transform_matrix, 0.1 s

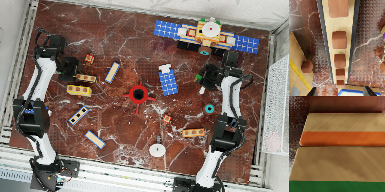R 476 -256 31, 13 48 -87, -97 24 -1, 47. L 402 271 62, -1 -34 -94, 100 0 -1, 46. Camera 126 -62 1361, 17 3 -98, 15 -99 0
right matrix: -0.205 -0.970 0.130 0.476 -0.841 0.242 0.484 -0.256 -0.501 -0.010 -0.865 0.031; gripper: 0.047
left matrix: 0.000 1.000 -0.005 0.402 0.939 -0.002 -0.343 0.271 -0.343 -0.005 -0.939 0.062; gripper: 0.046

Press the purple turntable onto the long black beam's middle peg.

right matrix: -0.208 -0.970 0.124 0.473 -0.840 0.242 0.486 -0.259 -0.502 -0.003 -0.865 0.037; gripper: 0.048
left matrix: 0.045 0.999 -0.029 0.421 0.969 -0.051 -0.241 0.282 -0.242 -0.017 -0.970 0.062; gripper: 0.048
